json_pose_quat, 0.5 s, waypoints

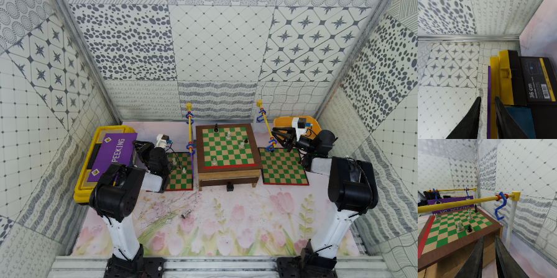R 467 -235 232, 48 88 5, 88 -48 0, 17. L 429 350 186, 64 77 0, -1 0 -100, 22. Camera -99 49 879, 63 -1 -78, 0 -100 1
{"right": {"position": [0.467, -0.235, 0.232], "rotation": [0.371, -0.592, -0.352, -0.623], "gripper": 0.017}, "left": {"position": [0.429, 0.350, 0.186], "rotation": [0.666, -0.664, 0.243, -0.238], "gripper": 0.022}}

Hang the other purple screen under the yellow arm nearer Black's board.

{"right": {"position": [0.467, -0.234, 0.232], "rotation": [0.371, -0.593, -0.351, -0.622]}, "left": {"position": [0.449, 0.372, 0.184]}}
